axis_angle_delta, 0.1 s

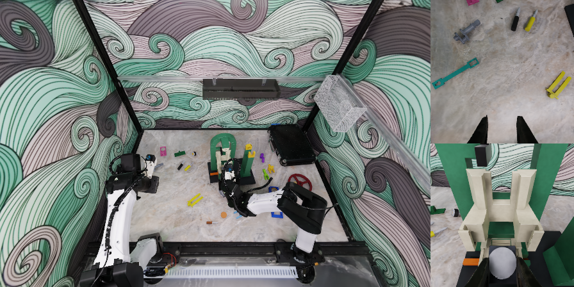R 340 1 115, 96 14 -25, 15 -99 1, 29. L 235 324 189, 46 -6 -89, -14 -99 0, 31. Camera -126 57 887, 64 0 -76, 0 -100 0

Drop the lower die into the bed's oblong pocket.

right position: 1.1 0.5 -0.3; rotation: 0.81 0.44 0.40 1.1; gripper: 0.0
left position: 0.0 0.0 0.0; gripper: 3.2
